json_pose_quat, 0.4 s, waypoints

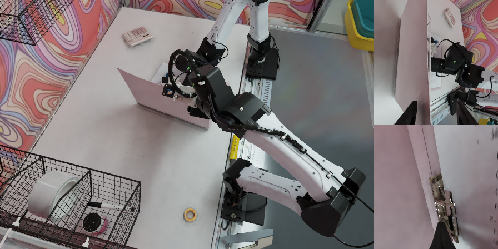R 267 46 23, 27 69 -67, -26 -61 -75, 0. L 186 124 246, 45 -67 -60, -11 -70 70, 49. Camera 101 560 810, 13 -49 -86, -97 -25 0
{"right": {"position": [0.267, 0.046, 0.023], "rotation": [0.402, -0.895, 0.177, -0.072], "gripper": 0.000}, "left": {"position": [0.186, 0.124, 0.246], "rotation": [0.383, 0.893, 0.040, 0.234], "gripper": 0.049}}

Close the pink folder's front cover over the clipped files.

{"right": {"position": [0.266, 0.044, 0.022], "rotation": [0.396, -0.898, 0.180, -0.068]}, "left": {"position": [0.185, 0.124, 0.245], "rotation": [0.387, 0.892, 0.037, 0.232], "gripper": 0.050}}
